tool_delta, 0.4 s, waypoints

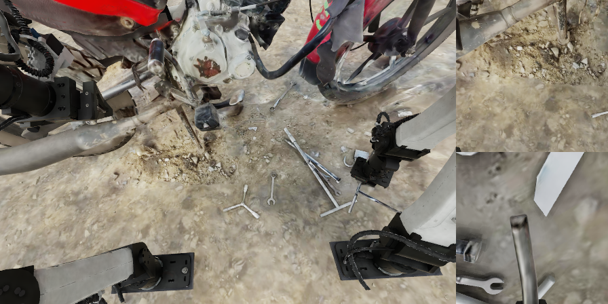R 377 678 267, 7 100 3, 81 -4 -59, 8. L -329 249 275, -3 88 48, 100 2 3, 94. Camera 761, -11 84 53, 99 13 0

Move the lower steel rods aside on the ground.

R472584500498512472492 L500500500
